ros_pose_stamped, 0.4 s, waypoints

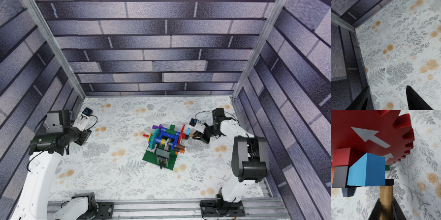R 343 -213 98, 19 62 -76, 93 -35 -5, 17. L 285 335 272, 67 7 -74, -35 -85 -40, 56. Camera -115 -36 903, 63 -1 -78, -2 -100 0
right_pose: {position: {x: 0.3428, y: -0.2132, z: 0.0982}, orientation: {x: -0.777, y: -0.528, z: -0.269, w: 0.213}}
right_gripper: {position: 0.0172}
left_pose: {position: {x: 0.2849, y: 0.3354, z: 0.2723}, orientation: {x: -0.901, y: 0.242, z: -0.335, w: 0.129}}
left_gripper: {position: 0.0556}

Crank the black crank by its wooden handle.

right_pose: {position: {x: 0.3469, y: -0.2167, z: 0.1167}, orientation: {x: -0.779, y: -0.521, z: -0.270, w: 0.221}}
right_gripper: {position: 0.0000}
left_pose: {position: {x: 0.2849, y: 0.3353, z: 0.2723}, orientation: {x: -0.902, y: 0.241, z: -0.335, w: 0.128}}
left_gripper: {position: 0.0553}
